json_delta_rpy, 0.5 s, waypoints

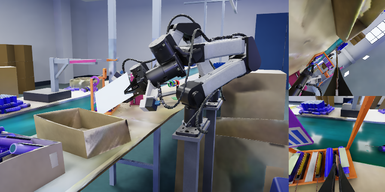R 403 52 35, 87 17 -47, 20 -98 1, 8. L 203 309 129, 87 13 -48, 23 75 62, 1. Camera -165 1025 258, 39 -90 -18, -92 -39 0

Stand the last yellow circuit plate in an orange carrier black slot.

{"right": {"position": {"x": -1.6, "y": -2.0, "z": -1.4}, "rotation": {"roll": -0.3, "pitch": 0.9, "yaw": -0.4}, "grip": 0.00}, "left": {"position": {"x": 0.1, "y": -0.1, "z": 0.0}, "grip": 0.00}}
